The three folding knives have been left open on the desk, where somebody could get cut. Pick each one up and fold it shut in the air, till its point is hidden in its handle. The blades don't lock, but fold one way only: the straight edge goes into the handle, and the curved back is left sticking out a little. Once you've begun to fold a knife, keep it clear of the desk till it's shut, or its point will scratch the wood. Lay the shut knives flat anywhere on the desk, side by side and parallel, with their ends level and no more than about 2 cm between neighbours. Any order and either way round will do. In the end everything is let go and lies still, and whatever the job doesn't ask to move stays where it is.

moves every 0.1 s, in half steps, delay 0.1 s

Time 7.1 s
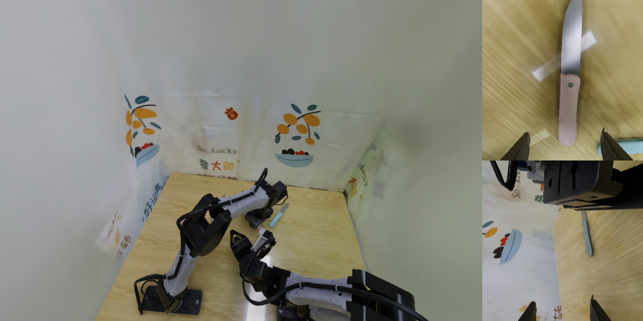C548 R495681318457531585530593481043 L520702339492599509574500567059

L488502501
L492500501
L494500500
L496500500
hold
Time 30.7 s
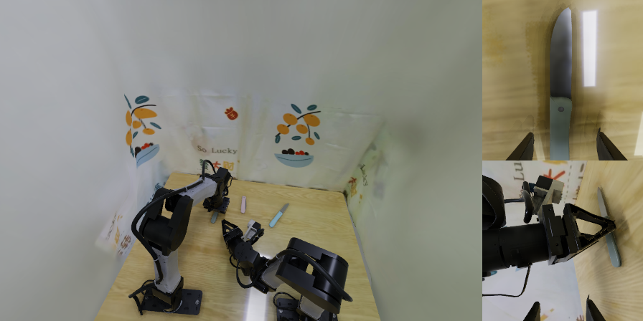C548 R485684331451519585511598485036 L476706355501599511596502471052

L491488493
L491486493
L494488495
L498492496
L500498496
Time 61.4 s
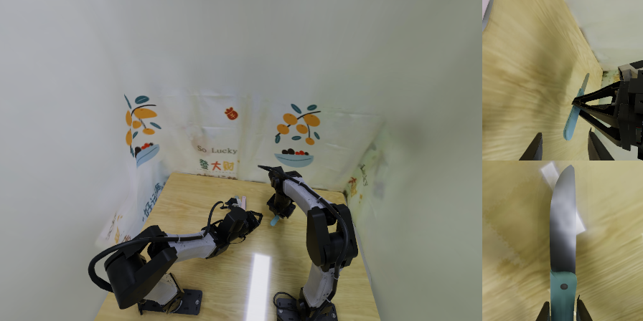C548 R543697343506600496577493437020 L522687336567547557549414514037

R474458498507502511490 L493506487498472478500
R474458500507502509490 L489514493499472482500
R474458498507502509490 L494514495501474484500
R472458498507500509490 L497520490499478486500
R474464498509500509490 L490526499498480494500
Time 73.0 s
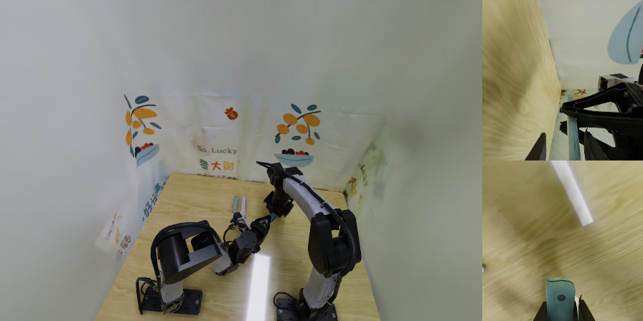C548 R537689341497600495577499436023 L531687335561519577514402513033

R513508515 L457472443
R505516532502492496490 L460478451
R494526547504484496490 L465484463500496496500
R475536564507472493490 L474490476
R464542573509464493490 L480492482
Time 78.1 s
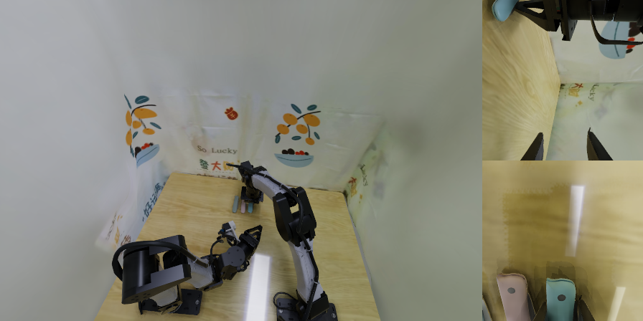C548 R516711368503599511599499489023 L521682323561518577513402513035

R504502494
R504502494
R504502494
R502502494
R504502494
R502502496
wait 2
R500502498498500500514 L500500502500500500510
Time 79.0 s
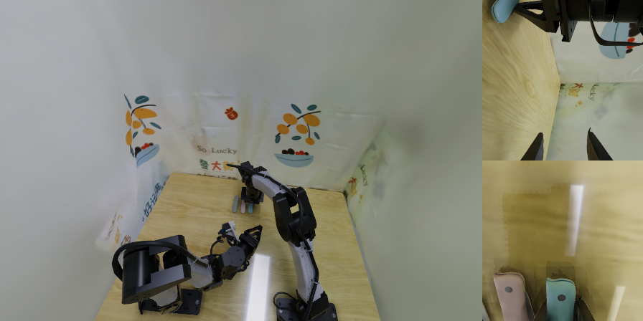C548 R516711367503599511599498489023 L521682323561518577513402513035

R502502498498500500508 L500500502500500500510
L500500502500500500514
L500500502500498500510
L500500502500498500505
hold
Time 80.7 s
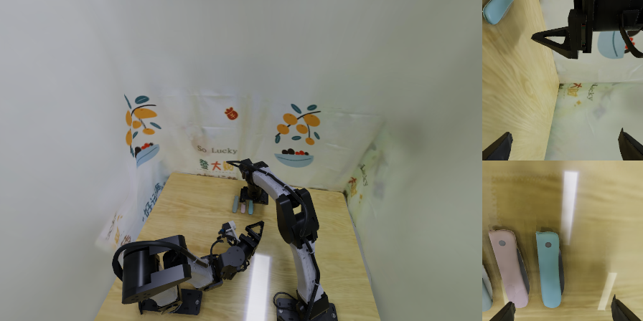C548 R518701361506600503599494490079 L521682323561517577512402513091

R496428506517500507513
R496436504514500505513
R498434502514500505506
R500436502514500505500
R500440504514500505500
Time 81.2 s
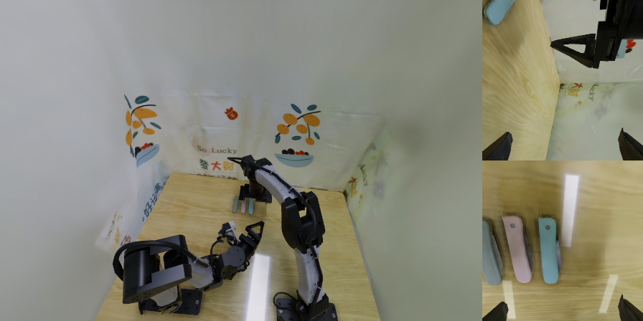C548 R519694359505600505599496489091 L521682323561518577513402512091

R502444502512500505500
R502446502512500505500
R502446500512500505500
R498450502512500505500
R498454506512500505500
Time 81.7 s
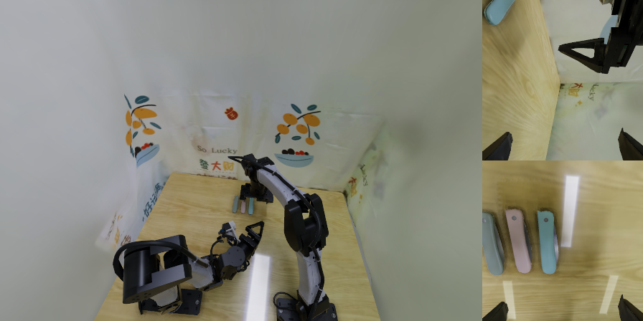C548 R519691358505600505599496489091 L521682323561518577513402512091

R497458508510500505500
R497460508510500505500
R495460510512500505500
R495460512512500505500
R497464510510500505500
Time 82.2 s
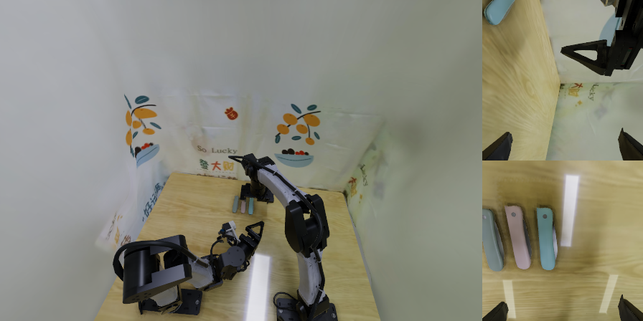C548 R520690357504600505599496489091 L521682323561518577513402512091

R497472510508500503500
R497484508506500502500
R497490508
R498492506
R498494506
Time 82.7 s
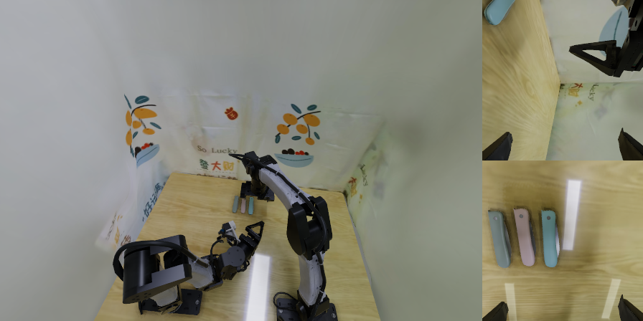C548 R519686358503600509599498489091 L521682323561518577513402512091

hold
hold
hold
hold
hold
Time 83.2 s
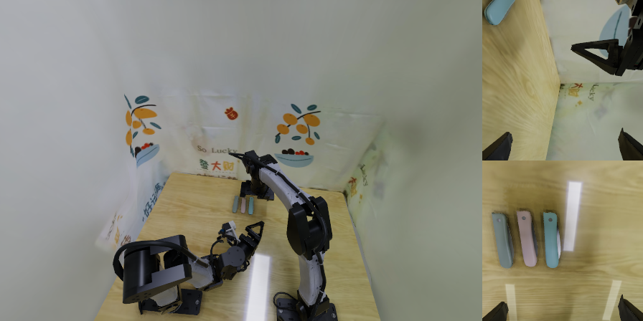C548 R519685358503600510599498489091 L521682323561518577513402512091

hold
hold
hold
hold
hold
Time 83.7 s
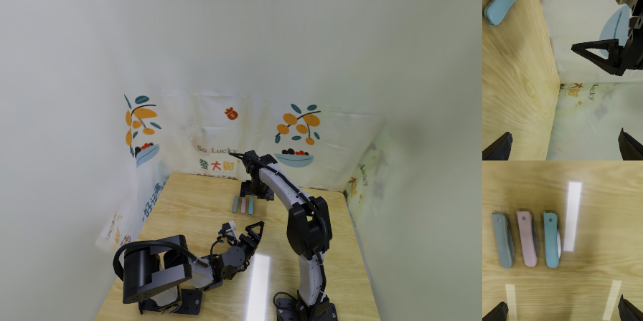C548 R519685358503600510599498489091 L521682323561518577513402512091

hold
hold
hold
hold
hold
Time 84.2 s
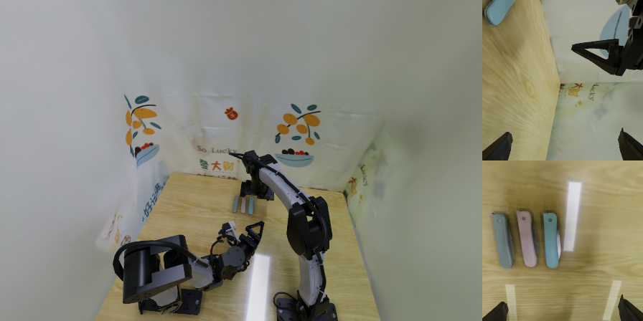C548 R519685358503599510599498489091 L521682323561518577513402512091

done
